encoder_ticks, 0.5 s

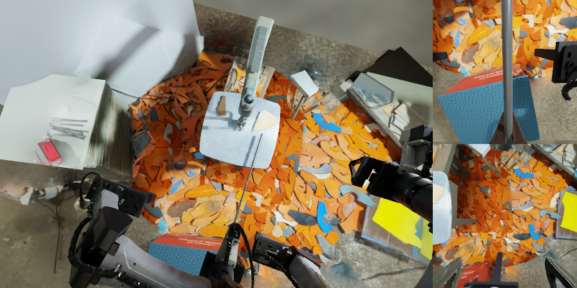R joints -12 78 99 -84 -6 -12, 279 -350 200, 46 1 -89, 2 -100 0, 93. L joints -99 123 112 -79 -10 -99, -38 -105 5, 17 -2 -99, -1 -100 2, 4. Camera 109 -34 655, 25 8 -97, 32 -95 0
1907,2935,3176,1087,1974,1912,93,920,3453,3323,1147,1939,926,4

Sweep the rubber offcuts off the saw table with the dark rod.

1907,2935,3176,1087,1974,1912,93,917,3454,3336,1133,1949,926,0
